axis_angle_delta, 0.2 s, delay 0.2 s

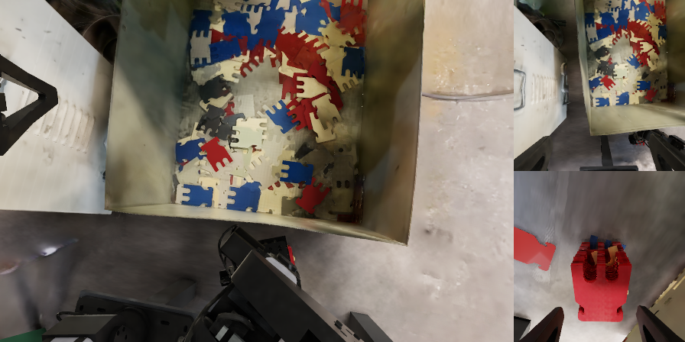R 115 1 99, -1 -2 -100, 93 36 -1, 72. L 278 259 591, 45 -3 -89, 0 -100 3, 92. Camera 207 4 803, 16 11 -98, 16 -98 -8

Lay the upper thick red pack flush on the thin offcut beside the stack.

right position: 0.0 0.2 0.2; rotation: 0.51 -0.78 0.37 1.3; gripper: 7.1
left position: 0.0 0.0 0.0
